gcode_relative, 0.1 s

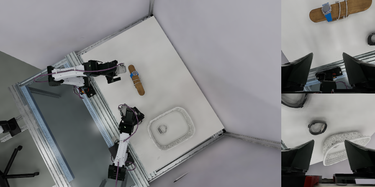R 226 -127 124, 35 18 -92, 92 13 37, 85. L 242 219 207, 51 -16 -85, -33 -94 -2, 84. Camera 246 -106 1397, 7 10 -99, 86 -51 1

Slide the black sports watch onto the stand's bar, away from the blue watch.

T1 G91 G1 X-4.5 Y6.0 Z-2.8 A-1.7 B0.3 C3.9 S84.5
T2 G91 G1 X0.0 Y0.0 Z0.0 A-0.2 B-0.1 C0.1 S85.0
